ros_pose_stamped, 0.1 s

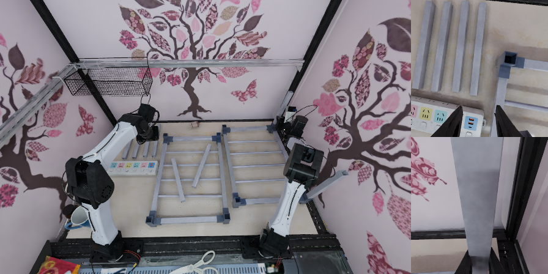R 635 -520 140, 98 6 -21, 4 -99 -10, 20. L 477 220 165, 46 12 -88, 15 -99 -6, 41. Camera -57 -61 798, 64 -1 -77, -2 -100 -1
right_pose: {position: {x: 0.6348, y: -0.5199, z: 0.1396}, orientation: {x: -0.777, y: 0.015, z: -0.627, w: 0.049}}
right_gripper: {position: 0.0198}
left_pose: {position: {x: 0.4772, y: 0.2197, z: 0.1648}, orientation: {x: -0.968, y: -0.065, z: -0.238, w: 0.045}}
left_gripper: {position: 0.0412}

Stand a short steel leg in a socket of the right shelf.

right_pose: {position: {x: 0.6355, y: -0.5070, z: 0.1338}, orientation: {x: -0.747, y: -0.022, z: -0.664, w: 0.020}}
right_gripper: {position: 0.0000}
left_gripper: {position: 0.0423}
